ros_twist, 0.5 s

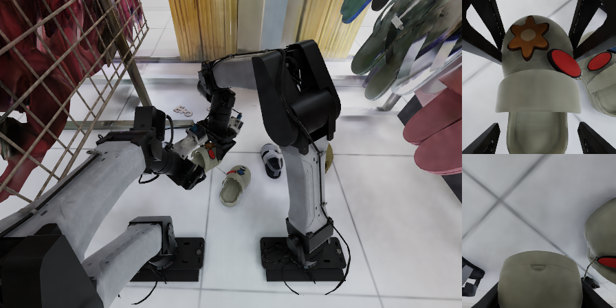R 267 62 75, -28 24 -93, -66 -75 1, 63. L 207 113 76, 38 -35 -85, -67 -74 1, 82. Camera -113 -1 561, 61 1 -79, 0 -100 -1

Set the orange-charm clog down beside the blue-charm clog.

right_twist: {linear: {x: 0.000, y: 0.000, z: 0.000}, angular: {x: 0.00, y: 0.00, z: 0.00}}
right_gripper: {position: 0.045}
left_twist: {linear: {x: 0.001, y: 0.000, z: -0.001}, angular: {x: 0.00, y: 0.00, z: 0.00}}
left_gripper: {position: 0.078}
